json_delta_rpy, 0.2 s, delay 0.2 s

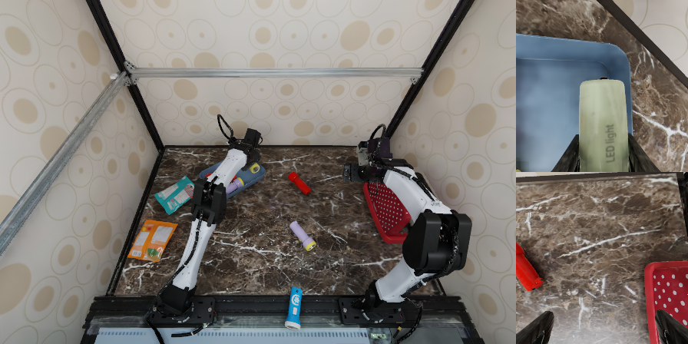R 437 -321 172, 56 -2 -83, -4 -100 0, 93. L 596 106 71, 55 0 -84, 52 -78 35, 36. Camera -124 68 879, 63 -1 -78, 0 -100 1

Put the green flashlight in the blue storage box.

{"left": {"position": {"x": 1.7, "y": -0.4, "z": -7.3}, "rotation": {"roll": 0.0, "pitch": -0.1, "yaw": -0.2}, "grip": 0.00}}
